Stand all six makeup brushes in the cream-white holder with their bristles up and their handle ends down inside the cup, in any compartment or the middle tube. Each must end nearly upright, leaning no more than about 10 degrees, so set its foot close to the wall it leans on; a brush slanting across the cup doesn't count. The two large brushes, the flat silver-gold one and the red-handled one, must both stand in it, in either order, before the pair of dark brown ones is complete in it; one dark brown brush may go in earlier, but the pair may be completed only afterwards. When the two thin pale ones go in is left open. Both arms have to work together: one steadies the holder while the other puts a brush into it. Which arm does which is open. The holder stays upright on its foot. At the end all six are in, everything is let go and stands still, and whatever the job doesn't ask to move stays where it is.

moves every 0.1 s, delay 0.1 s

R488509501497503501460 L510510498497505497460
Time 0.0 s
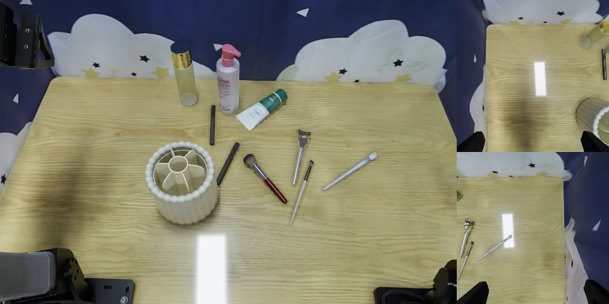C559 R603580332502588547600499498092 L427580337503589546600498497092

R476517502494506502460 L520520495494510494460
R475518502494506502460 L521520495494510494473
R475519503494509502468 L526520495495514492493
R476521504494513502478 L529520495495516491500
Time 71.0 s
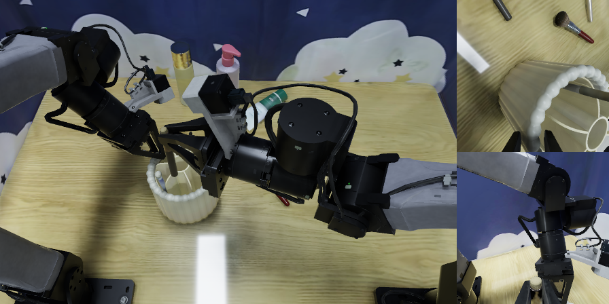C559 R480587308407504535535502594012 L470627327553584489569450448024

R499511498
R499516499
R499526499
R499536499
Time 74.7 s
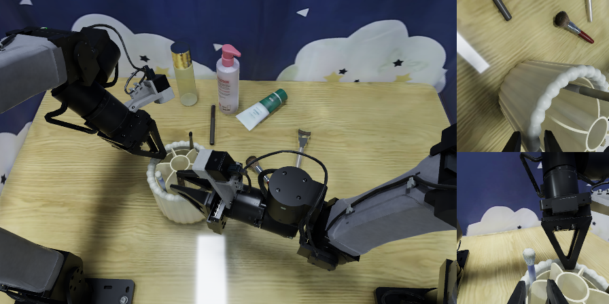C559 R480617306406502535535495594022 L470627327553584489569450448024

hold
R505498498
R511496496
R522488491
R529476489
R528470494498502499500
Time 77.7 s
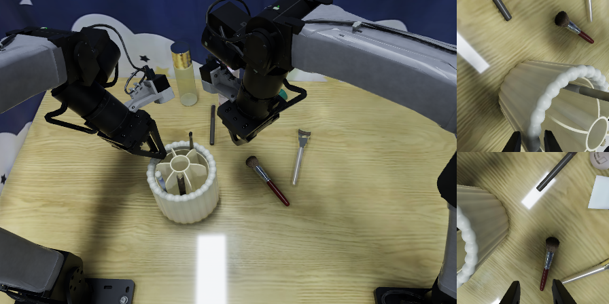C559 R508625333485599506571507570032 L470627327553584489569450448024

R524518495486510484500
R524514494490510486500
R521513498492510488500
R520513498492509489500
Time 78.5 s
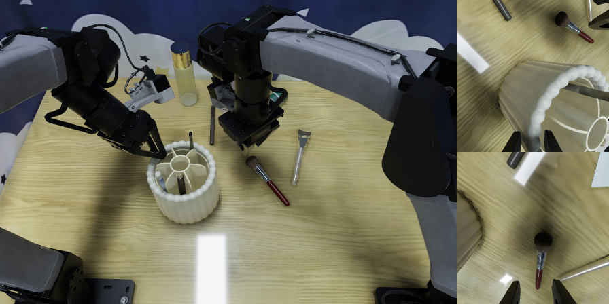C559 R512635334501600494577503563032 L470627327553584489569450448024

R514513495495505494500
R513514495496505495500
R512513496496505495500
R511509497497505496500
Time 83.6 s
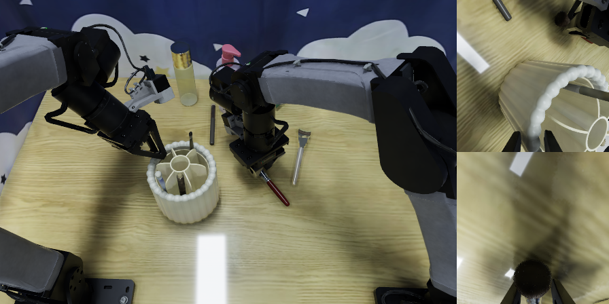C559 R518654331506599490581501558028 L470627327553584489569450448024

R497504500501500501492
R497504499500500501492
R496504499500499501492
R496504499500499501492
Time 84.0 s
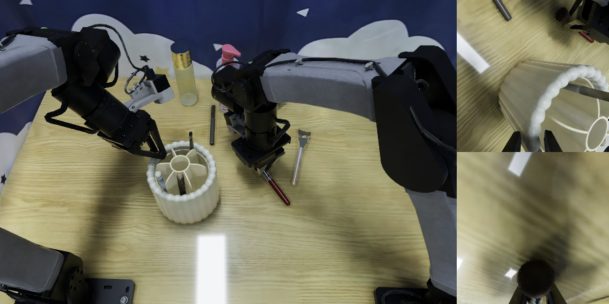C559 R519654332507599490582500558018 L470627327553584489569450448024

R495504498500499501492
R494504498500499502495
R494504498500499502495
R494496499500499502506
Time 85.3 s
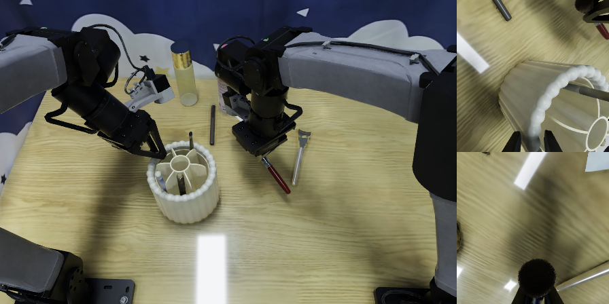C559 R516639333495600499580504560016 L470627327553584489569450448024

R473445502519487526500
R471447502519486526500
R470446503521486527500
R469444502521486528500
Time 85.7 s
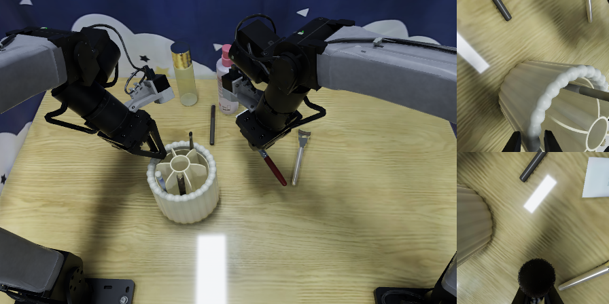C559 R513628333474596512572511568016 L470627327553584489569450448024

R471442500522485529500
R471440500522485530500
R474439497523484530500
R476438497523485530500
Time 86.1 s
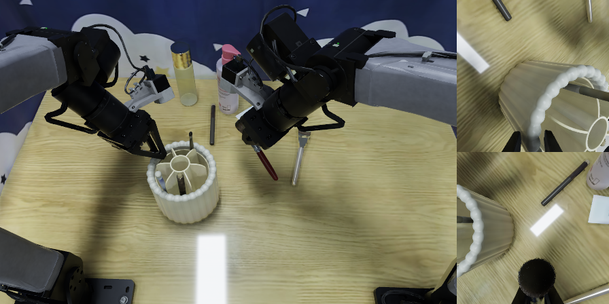C559 R510622331456587520564514576016 L470627327553584489569450448024

R479436494524485531500
R480433493524485531500
R478428489525485532500
R475423488525486532500
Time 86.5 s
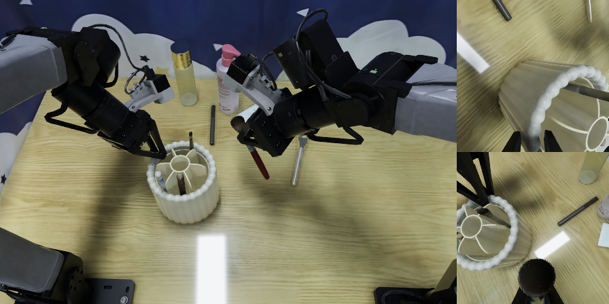C559 R507613326434571526550516585016 L470627327553584489569450448024

R468418485525486533500
R472429490521489526500
R466426485521489526500
R457425482521488527500
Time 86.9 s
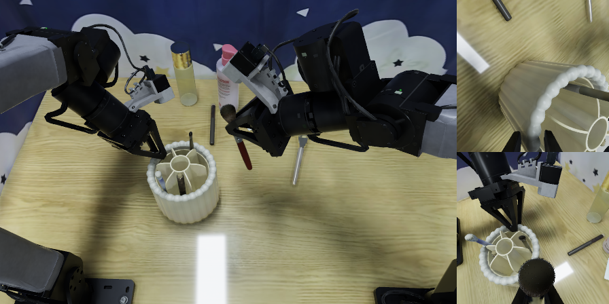C559 R502603324421555528541513590016 L470627327553584489569450448024

R465434484518490524500
R459430483519490526500
R461446488517492523500
R460458489515492521500
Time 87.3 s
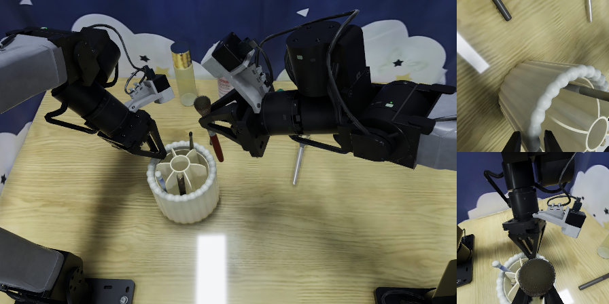C559 R491593320411538526531506595016 L470627327553584489569450448024

R466468492513493518500
R473470495512495516500
R481467495510496515500
R488469495509497513500
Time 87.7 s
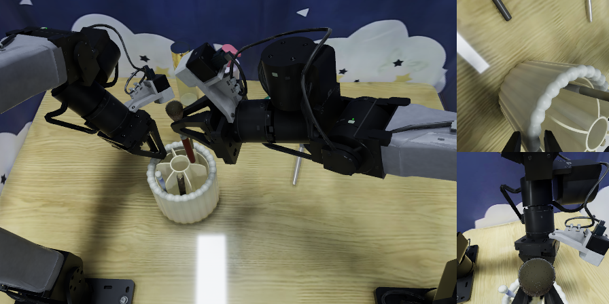C559 R482594318407529523525503597016 L470627327553584489569450448024

R493473495508498512500
R494477495507498510500
R494480495507498509500
R494479495506498509500
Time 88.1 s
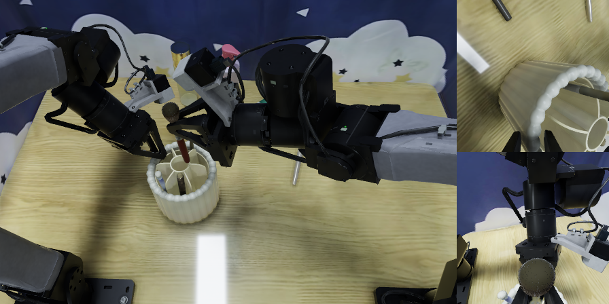C559 R481595318406526523525502597016 L470627327553584489569450448024

R494480495506498509500
R494479496506498509500
R494477496506498509500
R494475495506498509500
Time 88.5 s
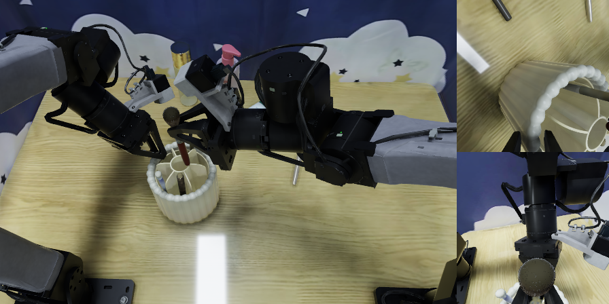C559 R481597318406525523525501597016 L470627327553584489569450448024

R495475495506498508500
R495474495506498508500
R495474495505498508500
R495475495505498508500
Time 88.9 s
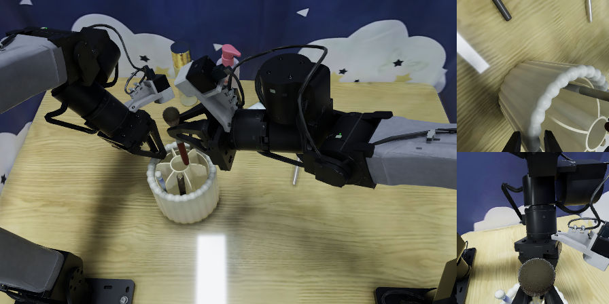C559 R481597318406524524524501597016 L470627327553584489569450448024

R496476496505498507500
R497480497504499506500
R499484498503499504500
R500487499502499503500
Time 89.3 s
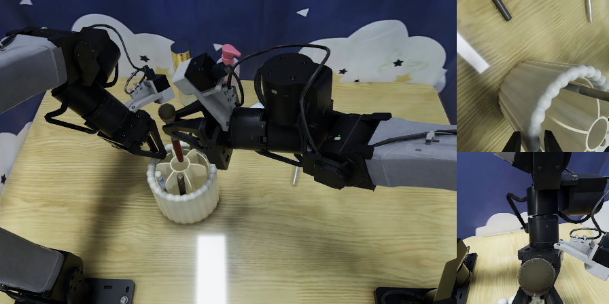C559 R480594317405520523524499597016 L470627327553584489569450448024

R500490499
R501491499
R501491500
R501491500
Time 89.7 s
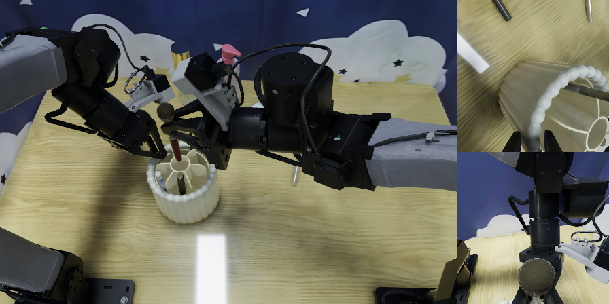C559 R479593317404519523523499597016 L470627327553584489569450448024

R501492500
R500494501
R500496501
hold
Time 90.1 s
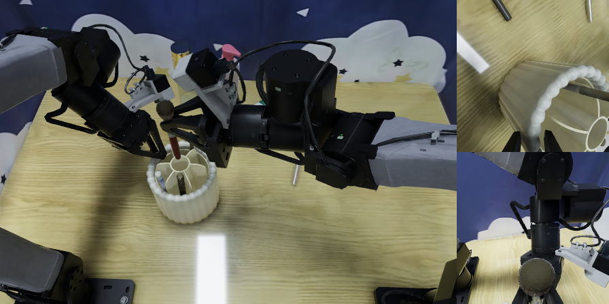C559 R479591317404517522523498597016 L470627327553584489569450448024

hold
R500502501
R500502501
R500502500
R500502500
R501502501
R501503500
R501503500
R500503500
R501502500502500500500
R502502499504500501500
R502506499503500501500
R502510499503500501500
R502520499
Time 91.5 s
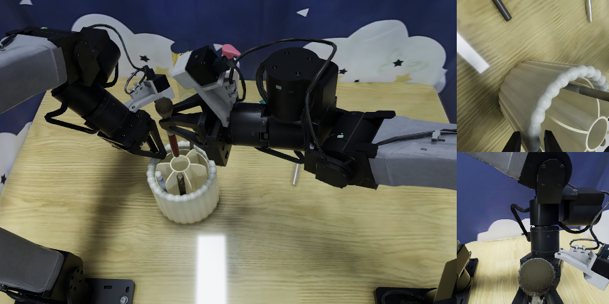C559 R479590317404516523523498597016 L470627327553584489569450448024

R501529499
R500540500
R499547501
R498544501
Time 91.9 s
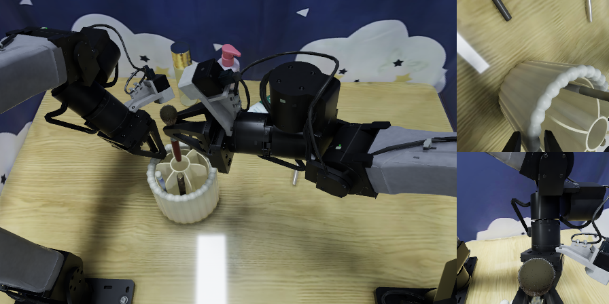C559 R480595316404514523523497597016 L470627327553584489569450448024

R499540501502500500500
R499531501503500502500
R499531500503500502500
R500531500
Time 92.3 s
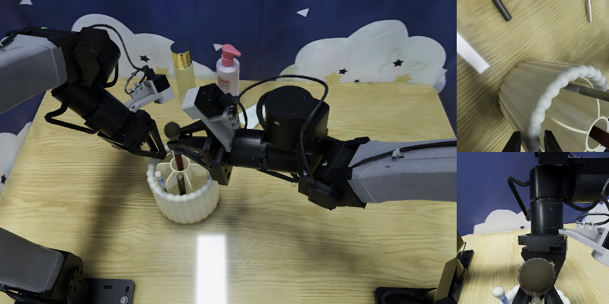C559 R480604317404514523523497597016 L470627327553584489569450448024

R500527500
R501523499
R501523499
R502527499
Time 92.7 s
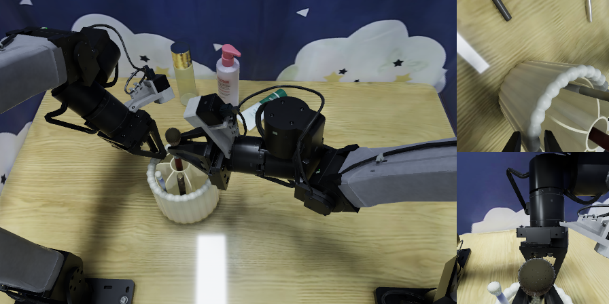C559 R479607317403511523523496597016 L470627327553584489569450448024

R502529498
R502530498
R502527498
R502524498
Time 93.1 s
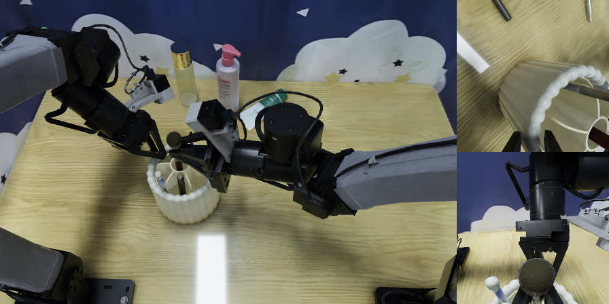C559 R479610317403511523523496597016 L470627327553584489569450448024

R502522498
R502521498
R503522498
R503522498
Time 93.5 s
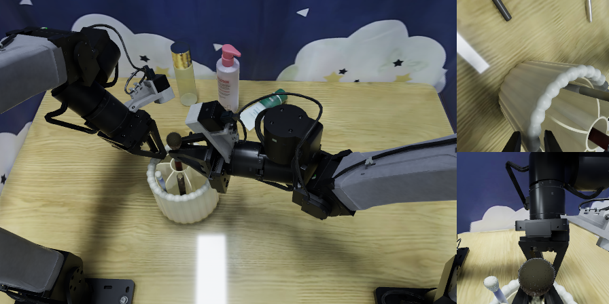C559 R479610317403510523523495597016 L470627327553584489569450448024

R503522498499500497500
R502519498
R501510499
hold
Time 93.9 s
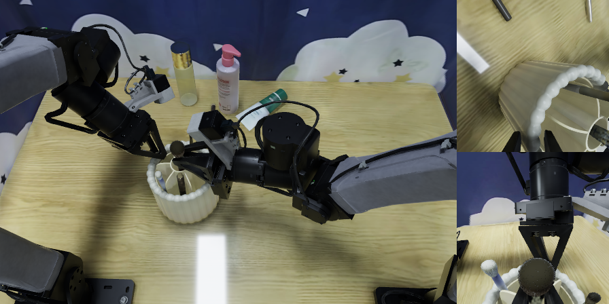C559 R480616317404514523523496597016 L470627327553584489569450448024

R500498500
hold
hold
hold
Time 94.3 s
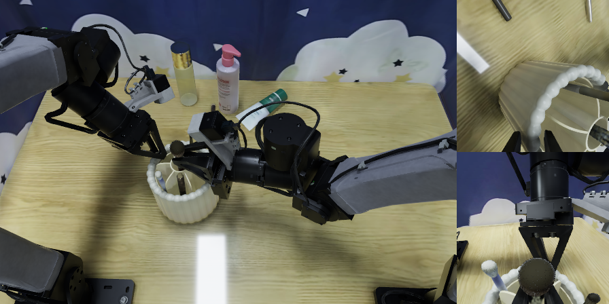C559 R480615317404513523523495597016 L470627327553584489569450448024

hold
hold
R500501500500500500520
R500501500500500500520
R500501500500500500513
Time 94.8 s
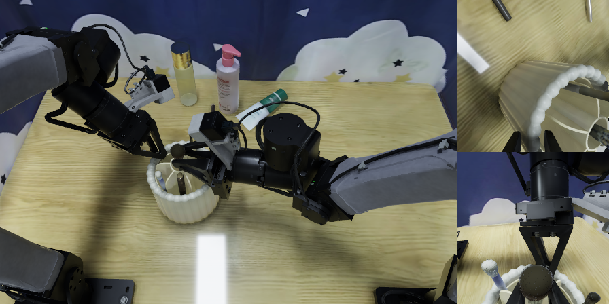C559 R480615317404512523523495597034 L470627327553584489569450448024

hold
hold
hold
R506497498
R511494497
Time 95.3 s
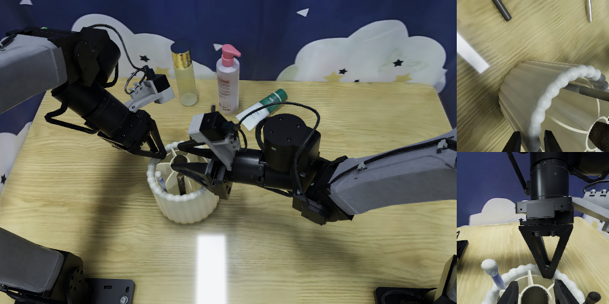C559 R480616316404513523523495597035 L470627327553584489569450448024

R522487495
R530473493
R533468498497503499500
R530472504492507496500
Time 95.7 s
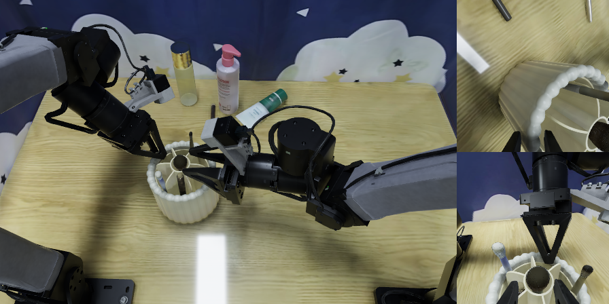C559 R486614314404514524523496597035 L470627327553584489569450448024

R526486510485510491509
R525499515479514487509
R524503520475517486505
R524498524475519487500
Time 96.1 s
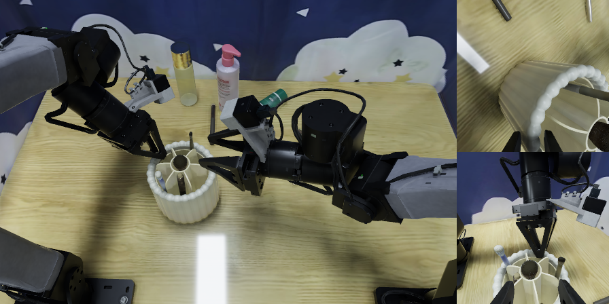C559 R493609316406522528529503596044 L470627327553584489569450448024

R526495524476520488500
R529495523476521488500
R530497521476521488500
R531497519477521488500
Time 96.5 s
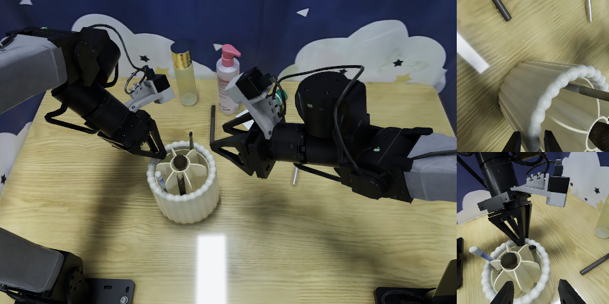C559 R499608323416541537547519586044 L470627327553584489569450448024

R533497518477520488500 L499502499
R534498516478520488500
R534500515478520488500
R534505514477520487500
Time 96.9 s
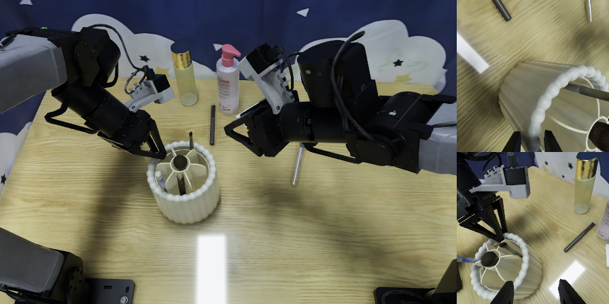C559 R505607329426554540561528574044 L470627327553584489569450448024

R533510513477520486500
R534514513476520486500
R535516511476520486500 L499502500
R536515511477520486500
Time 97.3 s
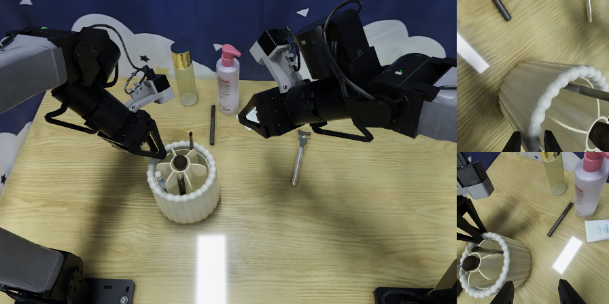C559 R511609335438568539574534558044 L470627327553584489569450448024

R536516510477520486500
R536516508477519486500
R536518508477519486500
R537519507477519486500
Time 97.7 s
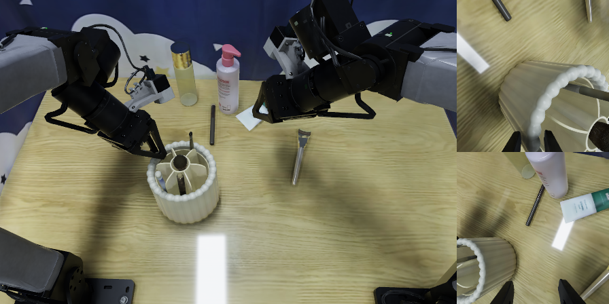C559 R519615342454583532587535536044 L470627327553584489569450448024

R537520506478519485500
R537520504478519485500
R537521504477520485500
R538521503477520485500
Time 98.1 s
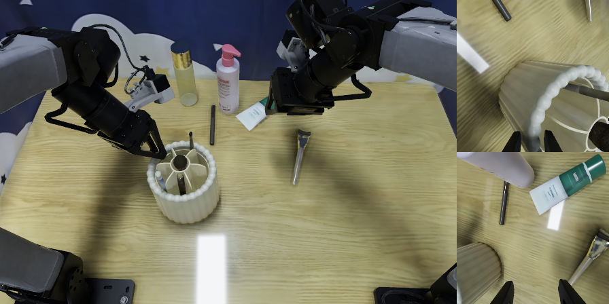C559 R525621347465591523593531518044 L470627327553584489569450448024

R539522503476520484500
R540523502476520484500
R540523501475519484500
R539521497476518484500
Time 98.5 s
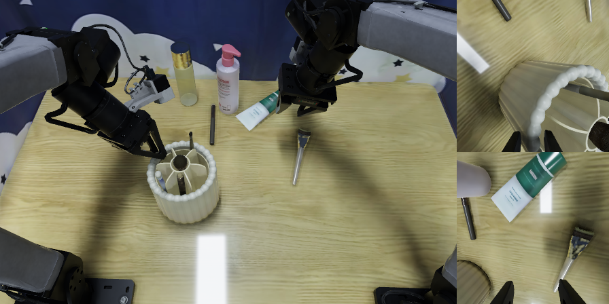C559 R532630353477597510597523497044 L470627327553584489569450448024

R533514492480515486500
R529510488482513487500
R526506487484511488500
R524505489485510489500
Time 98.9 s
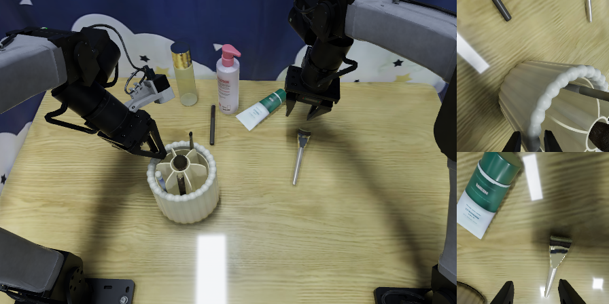C559 R538637357485599497597514482044 L470627327553584489569450448024

R523506487485509489500
R522502486487508490500
R519501484490506491500
R517500483491505492500
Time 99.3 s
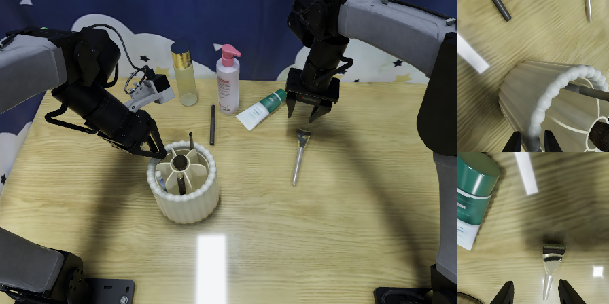C559 R540640358488599492597510477044 L470627327553584489569450448024

R516502483492504492500
R515505483492504492500
R515507483492504492500
R515505484493503493500
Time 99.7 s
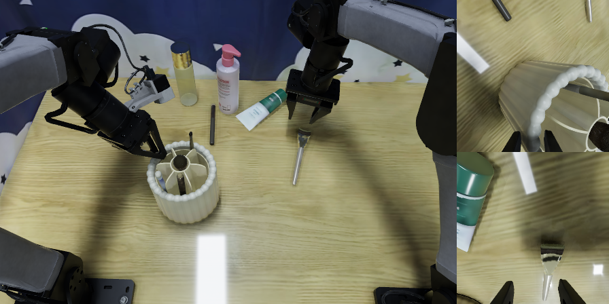C559 R541641357489599490597508476044 L470627327553584489569450448024

R515503487494503493500
R514501488494503493500
R513500488494503494500
R513499488494503494500
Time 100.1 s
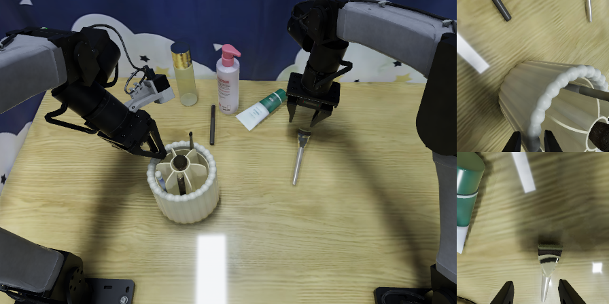C559 R541642357489599490597508476044 L470627327553584489569450448024

R513499488494503494500
R512499488494503494500
R511499487494502495500
R509499488495501496500
R506499491496501497500
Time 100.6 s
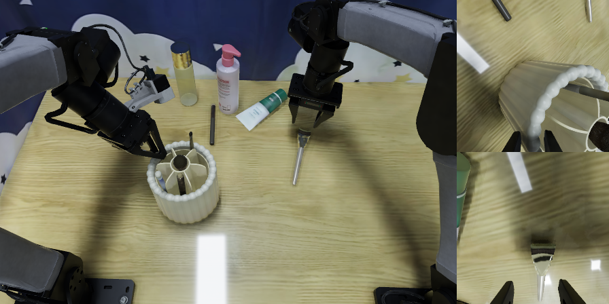C559 R543642356493599488596504473044 L470627327553584489569450448024

R504500494497500498500
R501500496
hold
hold
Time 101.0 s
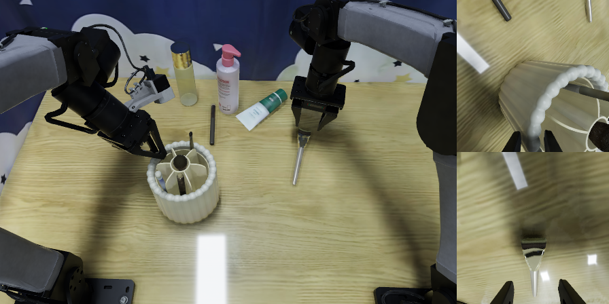C559 R544642354495599485596501473044 L470627327553584489569450448024

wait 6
L499502499
L499502499
hold
R495509510505501503500
R491517517508501504500
R490518517508501504500
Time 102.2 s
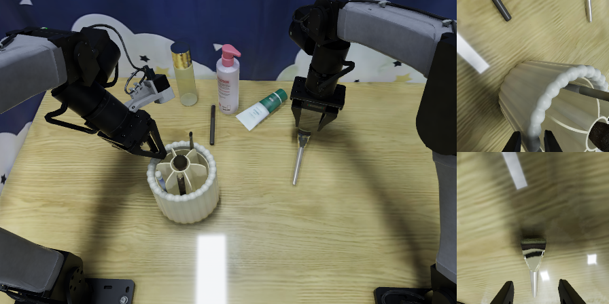C559 R544644355494599487596502473044 L470627327553584489569450448024

R492521511506501503500
R495522506503501502500
R497521502 L499501499
R497519500 L499502500
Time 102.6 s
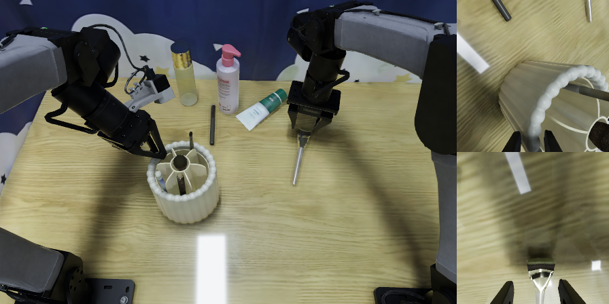C559 R543649356493599489596503473044 L470627327553584489569450448024

R498516499501501501500 L499502500
R498514499 L499501499
R497509501 L499501500
R498508498500501501500 L499502500
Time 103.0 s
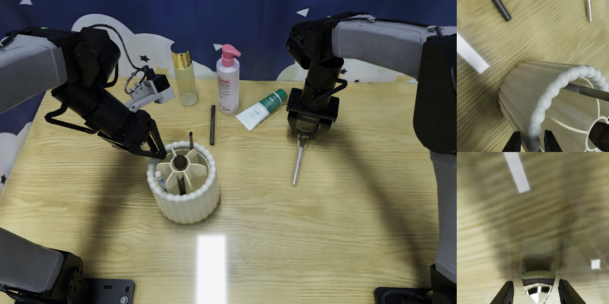C559 R544653355494599488596503473044 L470627327553584489569450448024

R499507496498501500500 L499501500
R500507494 L499501499
R501508492497501499500 L499501500
R501506493 L499502499
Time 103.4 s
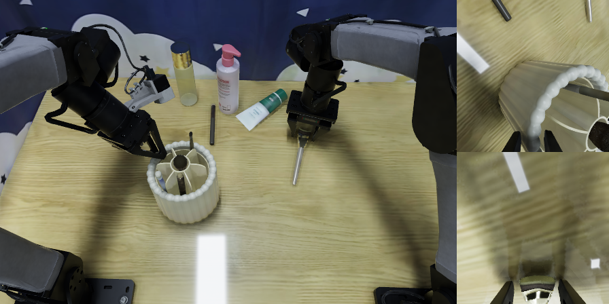C559 R544654355494599487596502472044 L470627327553584489569450448024

R500505494 L499502499
R500505494 L499502500
R500504494 L499501500
R500505494 L499501499
R500504495 L499501500
R500504495
R500504495
R500504495
R500504495
R500504495 L499502499
R500504495 L499501500
R500504495
R500504495498500500495 L499502499
R500504495498500500495 L499501500
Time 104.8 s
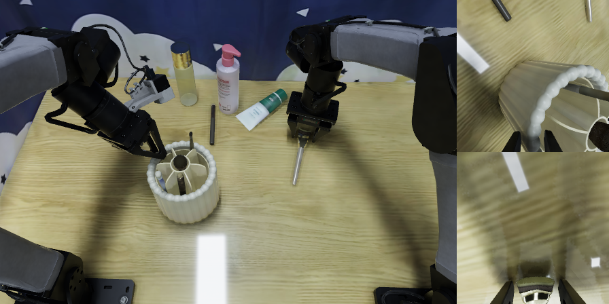C559 R544654354494599487596502471043 L470627327553584489569450448024

R500504495498500500492 L499501500
R499504496498500501492 L499501499
R498504496499499501492 L499501500
R497504497499499502492 L499501499
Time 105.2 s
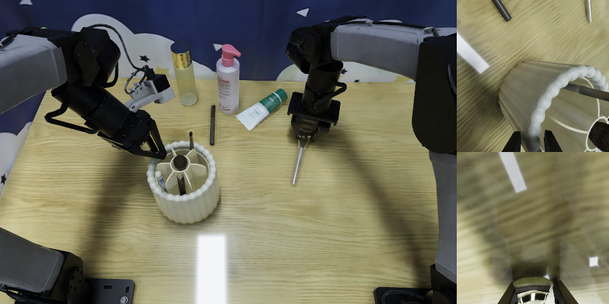C559 R545654354496599487596500471033 L470627327553584489569450448024

R497504497499500502492 L499501500
R496503497499500502492
R496504497499500502492
R496504498499499502495
